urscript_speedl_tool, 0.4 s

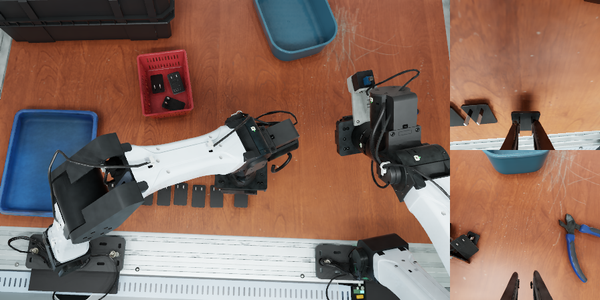R 257 724 255, -9 82 57, 98 -1 17, 16. L 50 817 137, 4 99 -17, 100 -4 -5, 14. Camera 855, 2 96 26, 100 -2 0

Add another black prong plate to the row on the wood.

speedl(in_tool([0.000, 0.000, 0.000, 0.00, 0.00, 0.00]), a=5) # right
rq_move(212) # right
speedl(in_tool([0.000, -0.002, 0.001, 0.00, 0.01, 0.01]), a=5) # left
rq_move(236) # left
